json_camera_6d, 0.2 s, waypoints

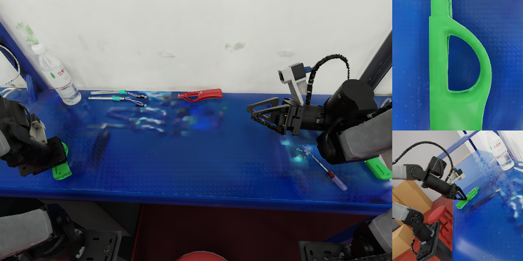R 133 -41 507, -99 -10 7, 9 -31 95, 69. L -385 85 615, -13 28 95, 89 -39 24, 35. Camera 555, -3 -61 -79
{"right": {"position": [0.133, -0.041, 0.507], "rotation": [0.071, -0.947, -0.314, 0.092, -0.307, 0.947], "gripper": 0.069}, "left": {"position": [-0.385, 0.085, 0.615], "rotation": [-0.437, -0.877, 0.199, 0.890, -0.390, 0.237], "gripper": 0.035}}

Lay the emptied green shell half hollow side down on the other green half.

{"right": {"position": [0.133, -0.042, 0.507], "rotation": [0.071, -0.947, -0.315, 0.091, -0.308, 0.947], "gripper": 0.070}, "left": {"position": [-0.383, 0.085, 0.616], "rotation": [-0.433, -0.878, 0.202, 0.893, -0.388, 0.228], "gripper": 0.030}}
